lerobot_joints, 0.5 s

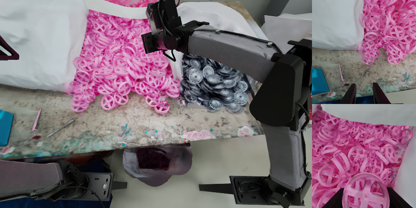R joints 40 132 121 -21 13 8, 522 81 190, 77 35 -53, 42 -91 0, 64. L joints 33 85 107 -87 17 30, 280 437 305, 48 -2 -88, -1 -100 2, 27. Camera 6 52 522, 53 1 -85, 2 -100 0
{"right_j1.pos": 40.3, "right_j2.pos": 131.8, "right_j3.pos": 120.9, "right_j4.pos": -20.9, "right_j5.pos": 13.5, "right_j6.pos": 7.5, "right_grip.pos": 70, "left_j1.pos": 33.4, "left_j2.pos": 85.5, "left_j3.pos": 107.2, "left_j4.pos": -87.0, "left_j5.pos": 16.9, "left_j6.pos": 29.7, "left_grip.pos": 29}

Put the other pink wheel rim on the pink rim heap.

{"right_j1.pos": 40.5, "right_j2.pos": 135.2, "right_j3.pos": 118.2, "right_j4.pos": -18.9, "right_j5.pos": 14.4, "right_j6.pos": 9.0, "right_grip.pos": 50, "left_j1.pos": 33.4, "left_j2.pos": 85.5, "left_j3.pos": 107.2, "left_j4.pos": -87.0, "left_j5.pos": 16.9, "left_j6.pos": 29.7, "left_grip.pos": 30}
